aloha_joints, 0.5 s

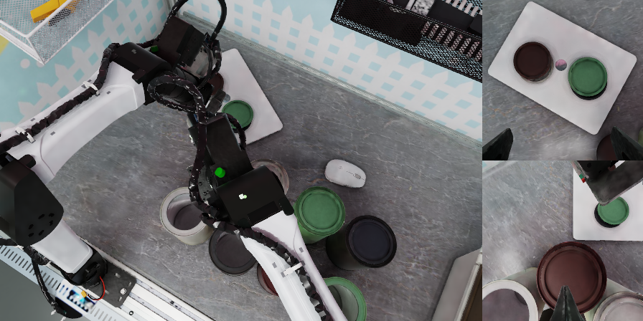R joints 57 123 124 -57 0 0, 302 151 195, 31 47 -83, 84 -55 0, 0. L joints -4 102 90 -49 0 1, 446 272 158, 47 -3 -88, -8 -100 -1, 99. Camera 135 5 762, 33 17 -93, 48 -88 2
[-0.074, 1.787, 1.568, -0.848, -0.003, 0.009, 0.99, 0.988, 2.155, 2.167, -0.987, 0.000, -0.004, 0.00]

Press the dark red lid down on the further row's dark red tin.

[-0.065, 1.788, 1.566, -0.836, 0.003, 0.008, 1.00, 0.974, 2.165, 2.170, -0.981, 0.002, -0.001, 0.00]
